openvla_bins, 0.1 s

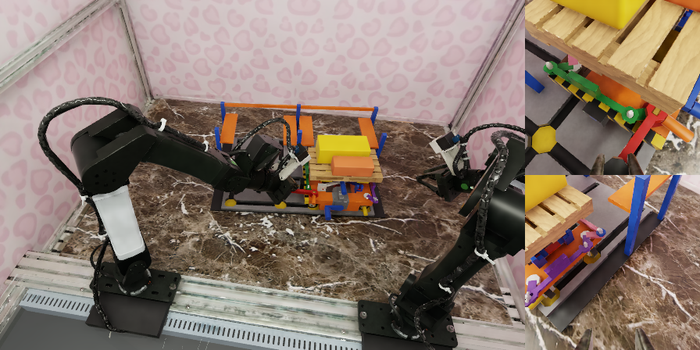R 415 4 822, -50 -9 86, 79 -45 42, 30. L 80 26 859, 65 14 74, 50 65 -57, 17. Camera 746, 0 -67 -74

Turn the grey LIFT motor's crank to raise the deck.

128 128 128 128 128 128 82 128 128 128 128 128 128 32
